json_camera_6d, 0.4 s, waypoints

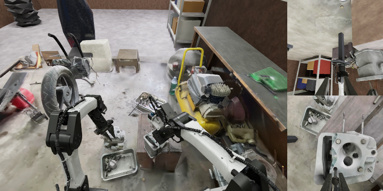R 70 216 693, -31 50 81, 77 -36 52, 10. L -174 236 742, 51 83 21, 64 -53 56, 21. Camera 1118, 1 -70 -71
{"right": {"position": [0.070, 0.216, 0.693], "rotation": [-0.553, -0.786, 0.275, 0.773, -0.363, 0.520], "gripper": 0.010}, "left": {"position": [-0.174, 0.236, 0.742], "rotation": [-0.578, 0.145, 0.803, 0.639, -0.531, 0.556], "gripper": 0.021}}

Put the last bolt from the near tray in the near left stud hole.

{"right": {"position": [0.070, 0.216, 0.694], "rotation": [-0.547, -0.795, 0.263, 0.775, -0.363, 0.517], "gripper": 0.005}, "left": {"position": [-0.174, 0.236, 0.742], "rotation": [-0.578, 0.145, 0.803, 0.639, -0.531, 0.556], "gripper": 0.021}}
